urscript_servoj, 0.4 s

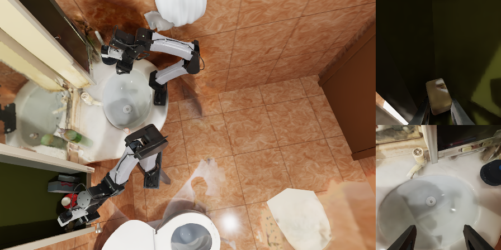R joints 0 38 58 -70 0 0, 177 -224 231, 63 1 -78, 1 -100 -1, 60. L joints 42 68 25 25 -2 2, 268 488 162, 67 67 -32, 69 -72 -6, 28. Camera -188 382 1058, 2 -35 -94, -100 -4 0
servoj([0.0016, 0.6583, 1.0090, -1.2299, 0.0009, 0.0046]) # right
rq_move(89) # right
servoj([0.7356, 1.1877, 0.4429, 0.4297, -0.0417, 0.0294]) # left
rq_move(177) # left

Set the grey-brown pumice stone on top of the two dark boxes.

servoj([0.7588, 1.1084, 0.3936, 0.3470, 0.0496, 0.0549]) # left
rq_move(191) # left
